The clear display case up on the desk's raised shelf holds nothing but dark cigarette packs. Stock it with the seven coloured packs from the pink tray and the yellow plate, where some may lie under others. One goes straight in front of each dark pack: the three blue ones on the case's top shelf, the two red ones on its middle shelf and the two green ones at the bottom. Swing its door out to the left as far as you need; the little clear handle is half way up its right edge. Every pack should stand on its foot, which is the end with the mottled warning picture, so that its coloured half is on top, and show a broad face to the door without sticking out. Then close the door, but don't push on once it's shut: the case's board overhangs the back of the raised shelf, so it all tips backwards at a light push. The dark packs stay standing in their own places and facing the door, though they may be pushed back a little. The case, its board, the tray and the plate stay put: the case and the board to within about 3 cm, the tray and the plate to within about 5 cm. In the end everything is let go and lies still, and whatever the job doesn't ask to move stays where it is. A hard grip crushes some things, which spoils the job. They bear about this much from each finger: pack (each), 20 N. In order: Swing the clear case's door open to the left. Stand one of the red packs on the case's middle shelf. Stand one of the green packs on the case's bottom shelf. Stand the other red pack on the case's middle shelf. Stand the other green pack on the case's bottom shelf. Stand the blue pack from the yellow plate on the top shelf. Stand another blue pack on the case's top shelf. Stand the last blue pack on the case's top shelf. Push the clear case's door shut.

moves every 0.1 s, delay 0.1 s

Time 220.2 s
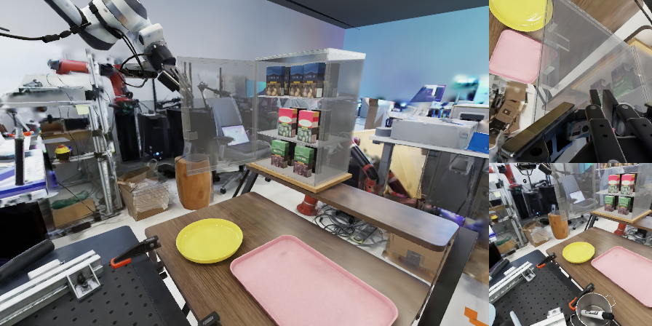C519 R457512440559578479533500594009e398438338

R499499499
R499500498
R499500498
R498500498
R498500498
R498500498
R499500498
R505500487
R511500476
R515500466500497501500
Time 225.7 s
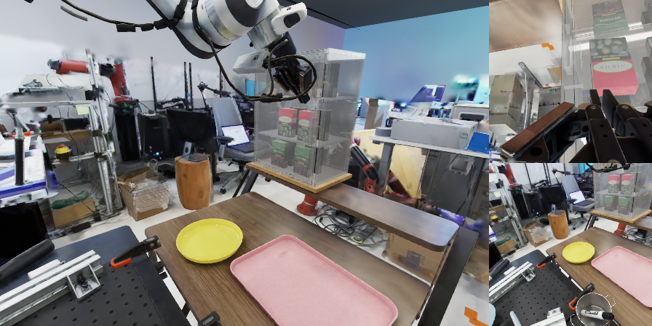C519 R540512410555579526458500591009e420431319

hold
R499498499
R499499499
R499499499
R498499499
R498499499
R498499499
R498499499
R498500499
R488496491
R478493484
R468491479500500500540
R461491477500500500540
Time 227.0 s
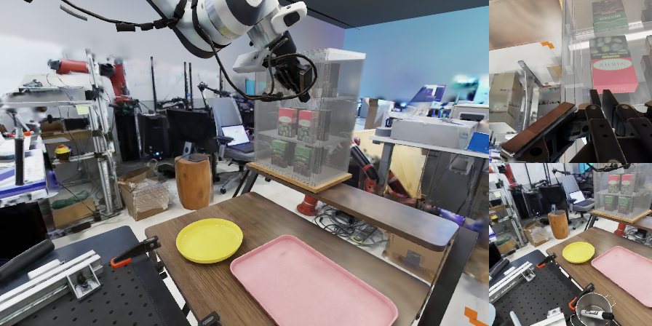C519 R539510409556579526457500590011e420430318

R460493478500500501540
R463495480500501502540
R472499483500501502540
R475500486500502501540
R478501489500502501537
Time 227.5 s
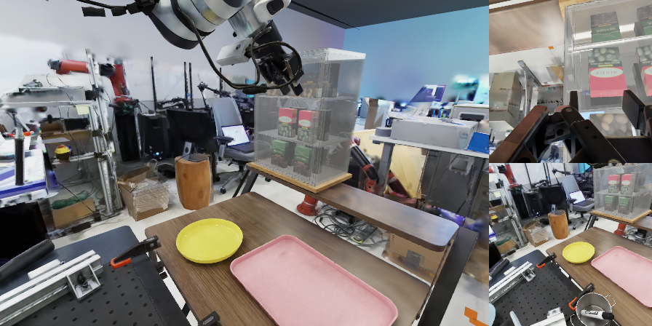C519 R531507405556578527456500590049e415426309

R479502491500502501528
R481502492500502501519
R482501492499502501510
R483501492
R483500492
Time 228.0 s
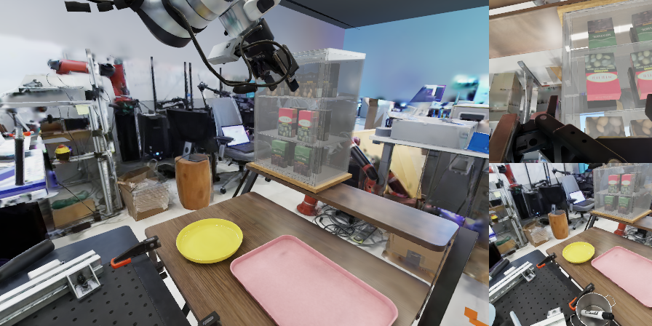C519 R526506404556578527456500590086e413424305

R485501493
R488502493
R491503493
R492503493
R493503494
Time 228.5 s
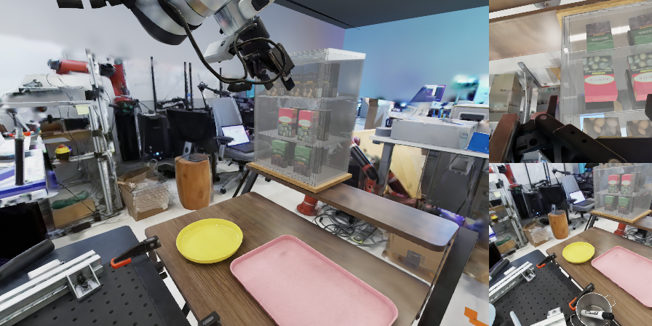C519 R523506403556578527456500590086e412424303

R494502495
R496501496
R498500498
hold
hold
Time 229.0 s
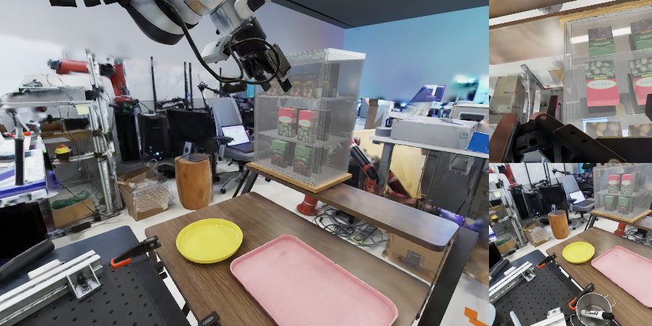C519 R521506401556579526458500591086e412423302

hold
hold
hold
hold
hold
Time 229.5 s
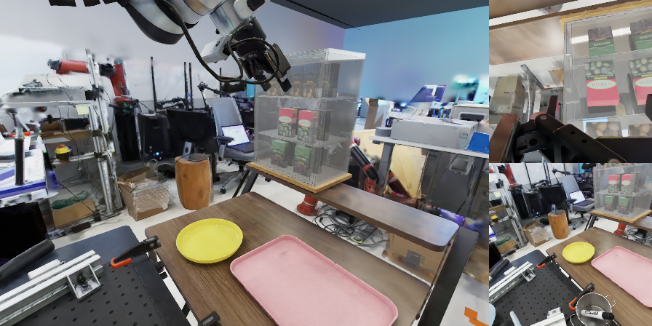C519 R521506401556579526458500591086e412423301

hold
hold
hold
hold
hold
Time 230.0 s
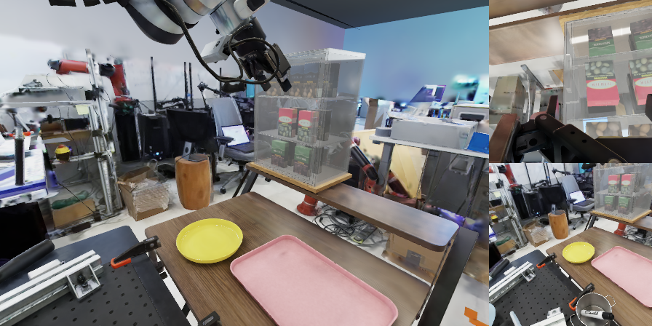C519 R521506401556579526458500591086e412423301

hold
hold
hold
hold
hold
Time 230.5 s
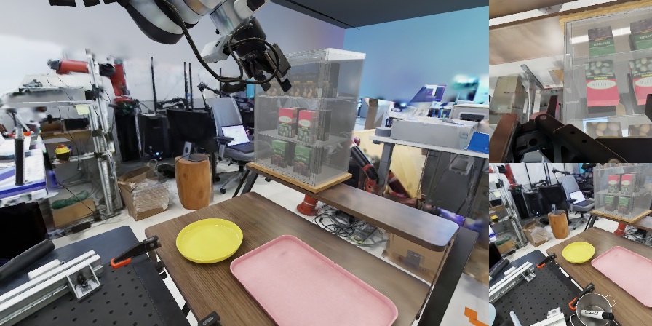C519 R521506401556579526458500591086e412423301

done
